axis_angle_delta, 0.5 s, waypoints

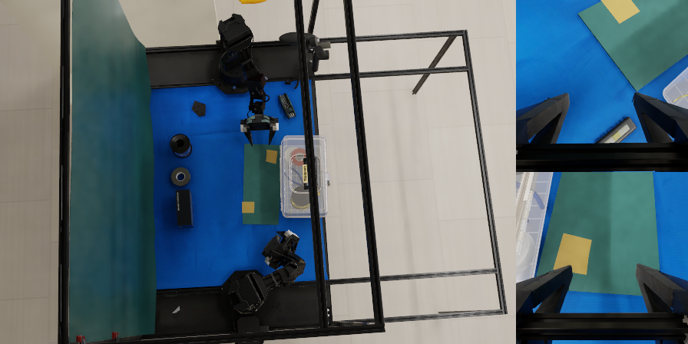R -89 -136 57, -1 80 -61, 100 -2 -4, 61. L -113 260 72, 41 -59 -70, -65 -73 23, 61. Camera -38 548 2556, -1 -22 -98, -100 6 0

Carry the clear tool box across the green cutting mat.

right position: -12.2 -3.3 0.0; rotation: 0.96 -0.20 -0.18 14.3; gripper: 6.1
left position: -9.2 -4.0 -0.5; rotation: -0.31 -0.41 -0.86 42.5; gripper: 6.1
